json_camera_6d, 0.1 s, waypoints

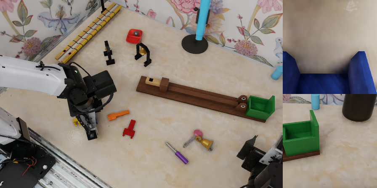R 363 152 643, 56 -49 67, 82 44 -37, 93. L -183 50 804, -8 24 97, -96 23 -14, 35. Camera 714, -1 -55 -83
{"right": {"position": [0.363, 0.152, 0.643], "rotation": [0.108, -0.754, -0.648, 0.821, 0.435, -0.369], "gripper": 0.093}, "left": {"position": [-0.183, 0.050, 0.804], "rotation": [0.260, 0.942, -0.211, -0.962, 0.234, -0.139], "gripper": 0.035}}

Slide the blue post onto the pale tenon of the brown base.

{"right": {"position": [0.363, 0.152, 0.643], "rotation": [0.108, -0.753, -0.649, 0.821, 0.435, -0.369], "gripper": 0.093}, "left": {"position": [-0.182, 0.049, 0.803], "rotation": [0.260, 0.944, -0.205, -0.962, 0.235, -0.136], "gripper": 0.000}}
